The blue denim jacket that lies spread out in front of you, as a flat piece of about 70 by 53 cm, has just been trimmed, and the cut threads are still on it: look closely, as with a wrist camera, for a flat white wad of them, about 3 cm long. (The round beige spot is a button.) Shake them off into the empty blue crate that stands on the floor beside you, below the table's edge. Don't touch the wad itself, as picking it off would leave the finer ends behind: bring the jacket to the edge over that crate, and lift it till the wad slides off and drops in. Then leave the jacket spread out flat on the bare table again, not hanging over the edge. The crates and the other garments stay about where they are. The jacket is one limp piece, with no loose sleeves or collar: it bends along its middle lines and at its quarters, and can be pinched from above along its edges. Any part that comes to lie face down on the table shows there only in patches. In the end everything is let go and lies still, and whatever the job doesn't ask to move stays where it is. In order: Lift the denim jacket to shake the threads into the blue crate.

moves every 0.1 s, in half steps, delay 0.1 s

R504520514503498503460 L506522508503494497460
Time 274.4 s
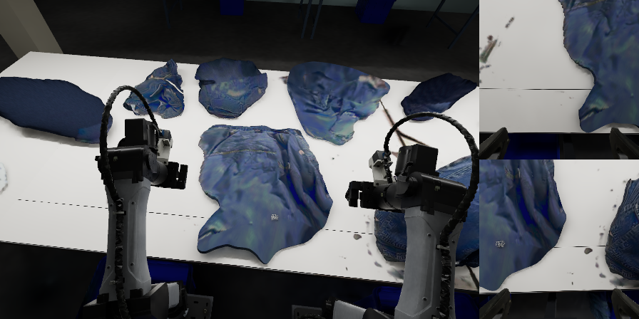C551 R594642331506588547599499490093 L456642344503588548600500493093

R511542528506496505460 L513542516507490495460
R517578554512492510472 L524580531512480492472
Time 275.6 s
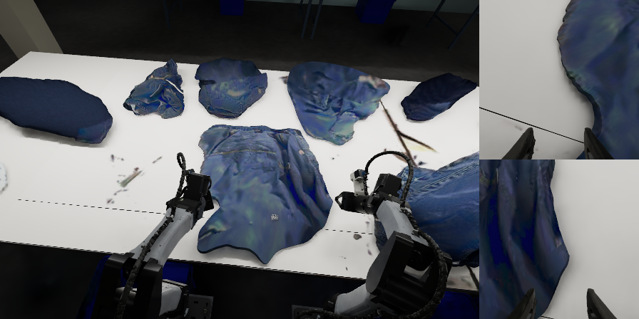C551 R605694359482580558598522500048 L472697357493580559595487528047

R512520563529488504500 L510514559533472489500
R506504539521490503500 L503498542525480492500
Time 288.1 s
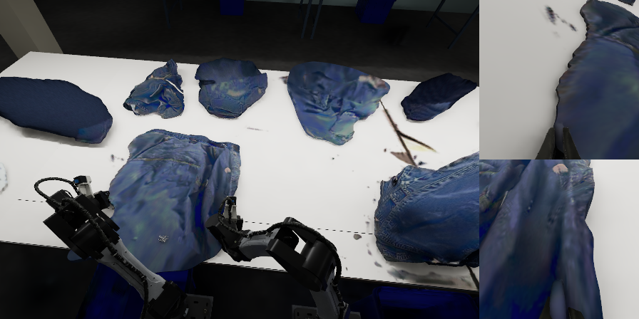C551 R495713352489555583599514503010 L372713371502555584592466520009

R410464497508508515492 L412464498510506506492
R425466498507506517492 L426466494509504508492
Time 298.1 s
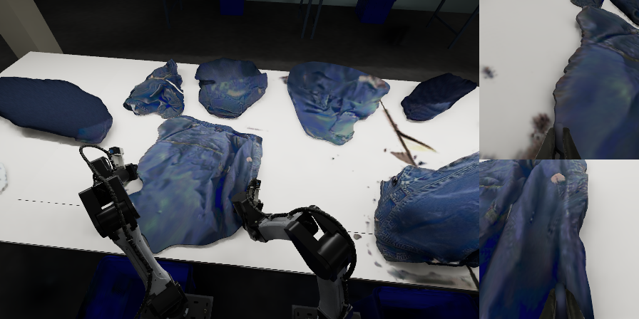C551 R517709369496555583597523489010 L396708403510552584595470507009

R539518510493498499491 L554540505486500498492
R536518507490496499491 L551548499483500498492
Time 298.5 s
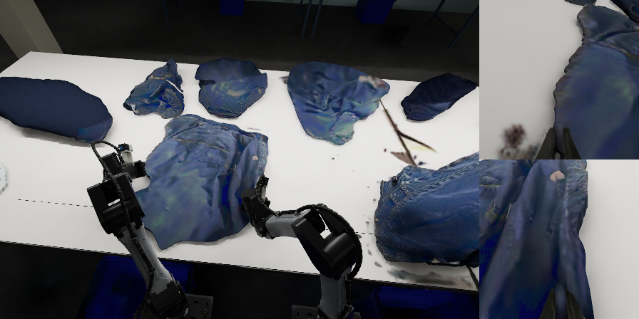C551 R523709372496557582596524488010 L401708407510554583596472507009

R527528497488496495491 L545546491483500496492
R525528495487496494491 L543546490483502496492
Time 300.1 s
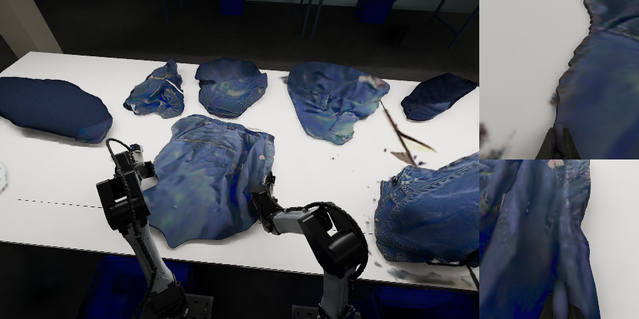C551 R530712373497562578597522487010 L409713408509561579596473510009

R497510497 L508512494495502496492
R497510497 L508512494
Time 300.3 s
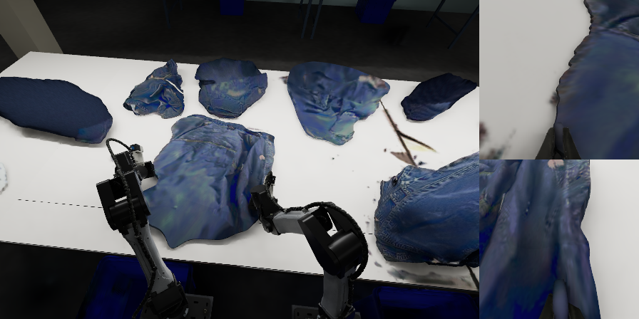C551 R530712373497562578597522487010 L409714407509561578596473510009

R497510497 L508512494
R497510497 L508512494
R497510497 L508512494
R497508497 L507510495
R497508497 L507510495
R497508497 L507508495
R497508497 L505508497
R497508497 L505508497
R497508497 L505508497
R497508497497500500529 L505508497497502497529
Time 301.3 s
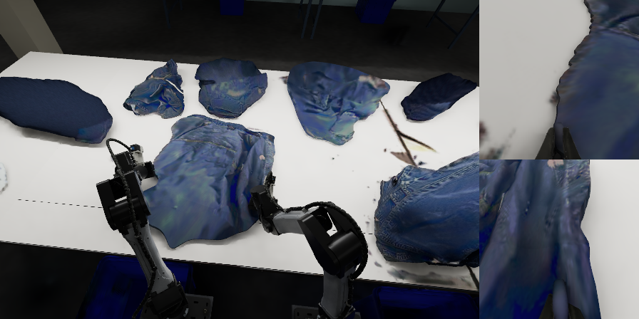C551 R530712373497562578597522487010 L409714407509562578596473510009

R497508497497498500529 L505508497497502497529
R491504498497496500522 L502504501501500498522
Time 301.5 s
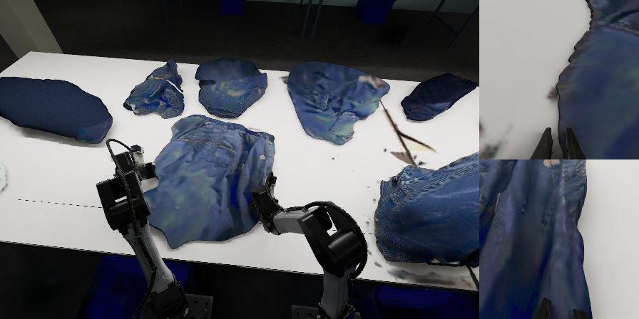C551 R532713373500562578596521482026 L410714406512563577596472508026

R464496493500484503500 L490502505
R463496491499484502500 L488502505502492501500
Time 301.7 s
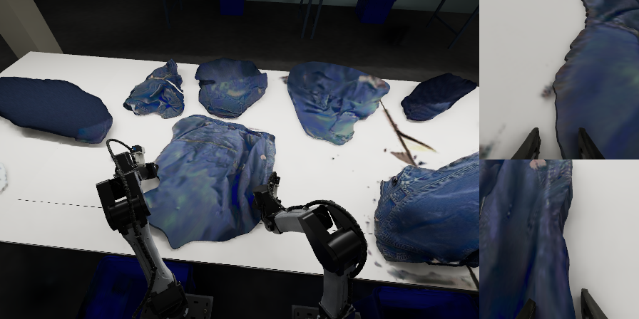C551 R535714374503563578596521480037 L411714406514562577596471506037

R468496494499486502500 L489504504500492503500
R468496494500486503500 L489504504500492503500
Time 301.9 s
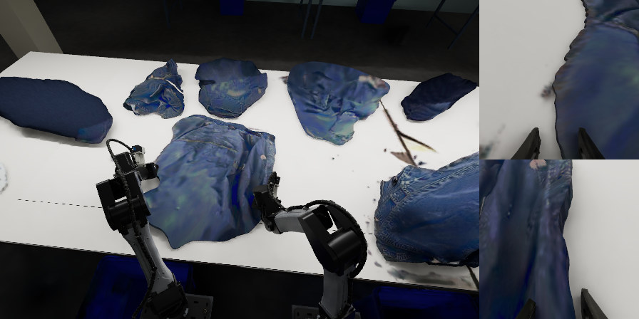C551 R534714374503563578596521480037 L411714406514562577596471506037

R473494495500488503500 L489504504500492503500
R481486497500490503500 L486494504499492502500
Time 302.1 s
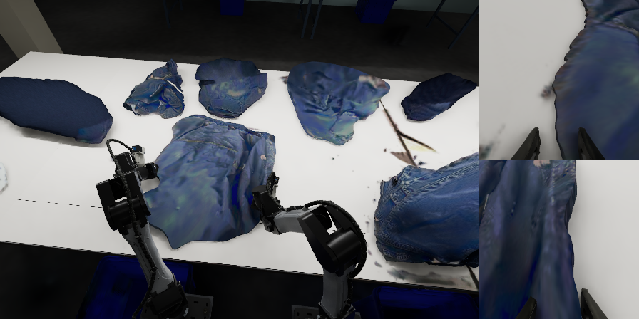C551 R533714373502563578596521481037 L411714406514562577596471506037

R487474500500492503500 L486482504499492502500
R490454499500494503500 L483462504499492502500
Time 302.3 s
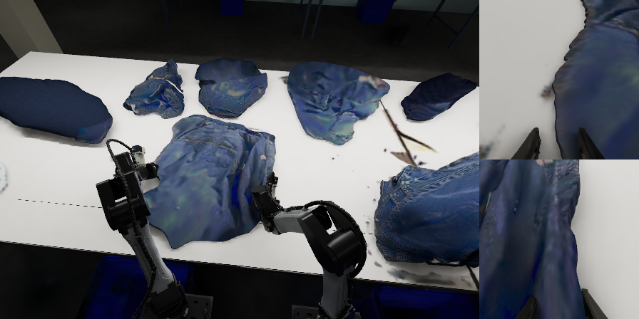C551 R533714373501563578596520482037 L411714406514562577596471506037

R494436500500494503500 L481442507500492503500
R501404496 L472410502503492503500
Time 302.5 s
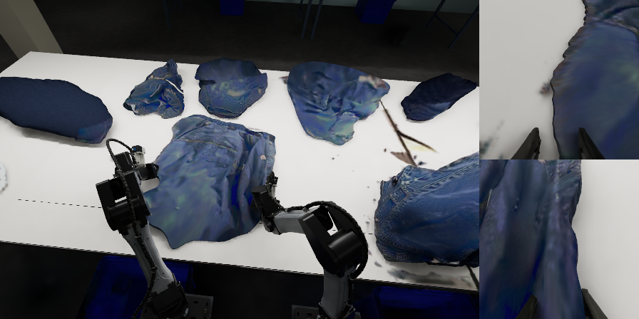C551 R532714372500565576597520484037 L412714405515564575595470507037

R508374494507498504500 L462376499508492507500
R516358482512502505500 L449350488513492509500
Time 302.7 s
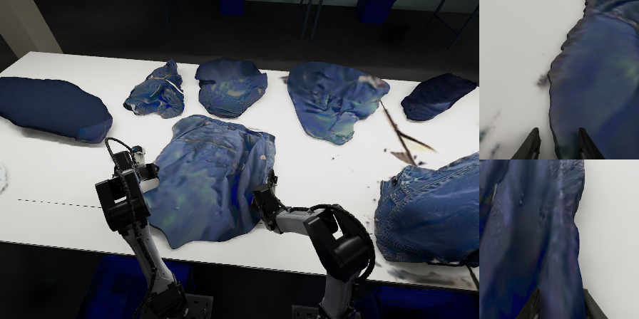C551 R532710370498567574597519486037 L413714403517567572594467509037

R520356467513504503500 L439330479519494514500
R522384459510504501500 L440340475523496517500
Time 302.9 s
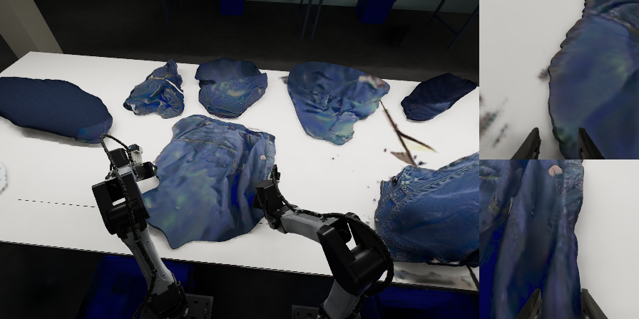C551 R533700368496566575597521487037 L412708400517569570593466511037

R525412453506506500500 L446360474523498517500
R530444460504508498500 L456390483521498515500
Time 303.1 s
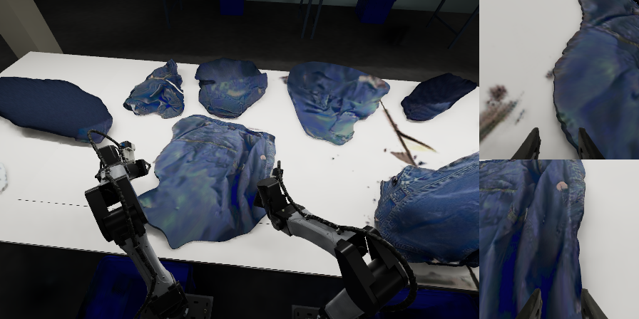C551 R532691364493564577597523489037 L408699395516568571594467512037

R532460466503510497500 L463410491519500514500
R527468484506512500500 L470426504519500514500
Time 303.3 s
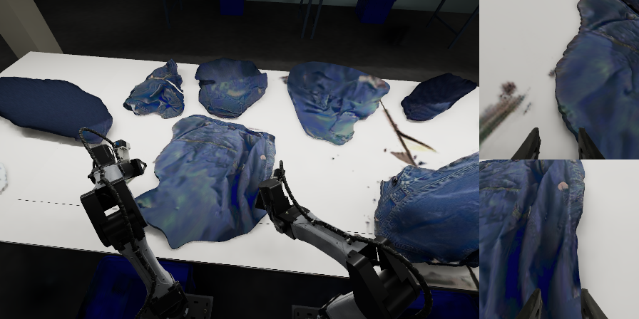C551 R533689360493565576597522490037 L407695392515568572594466512037

R524468497508512499500 L473434513519498514500
R522470505510512501500 L473434519521498515500
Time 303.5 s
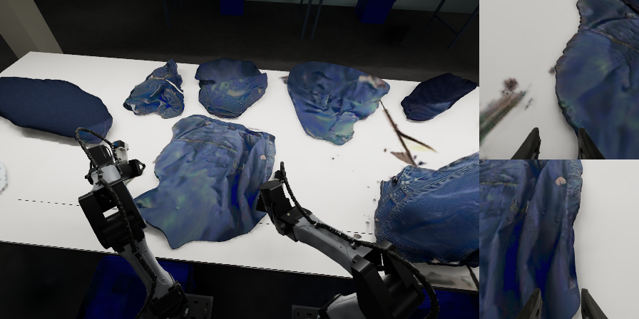C551 R534689358493567574597521490037 L407694391516568571593466511037

R519468509511512502500 L472434521521498515500
R518466510514512502500 L470434522523498517500
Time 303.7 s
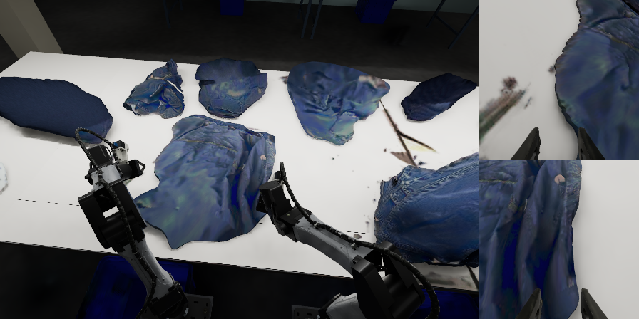C551 R534689358494567574597520490037 L407695391517568571593465511037

R516464512514512502500 L469432524521496518500
R515468510513510503500 L470436522521496518500
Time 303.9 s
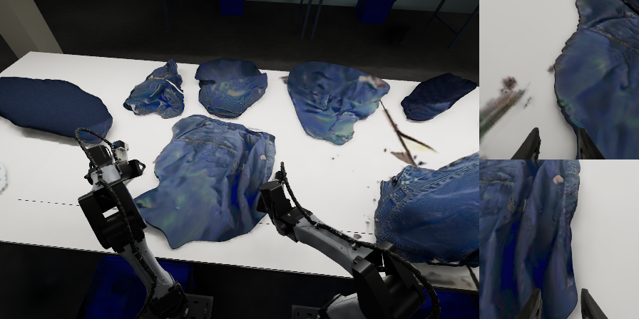C551 R535688358495567574597520489037 L407694391517568571593466511037

R509474511510508504500 L473448522518498516500
R505484510507506504500 L479466519514498512500
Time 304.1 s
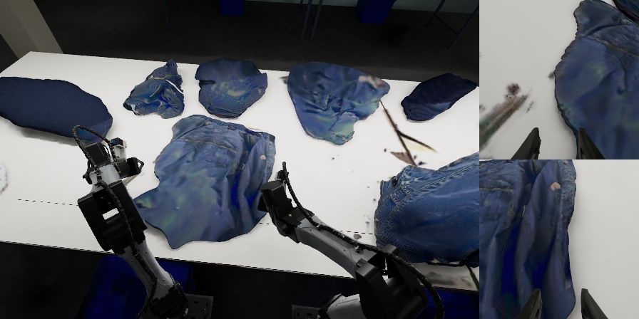C551 R536686358497565576597521487037 L406689391514565574594468510037

R502494507 L483484514508498507500
R500498506 L491496508
